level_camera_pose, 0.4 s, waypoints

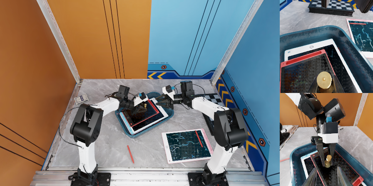R 107 679 506, -97 22 3, 3 0 100, 36. L 33 765 510, 85 52 8, 14 -7 -99, 25. Camera 875, 0 77 64, 100 0 0
R527670376403522503503500600036 L508691378585552508514493401025

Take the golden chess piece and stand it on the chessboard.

R526670377403524504505500600036 L512685378590544504505499400021
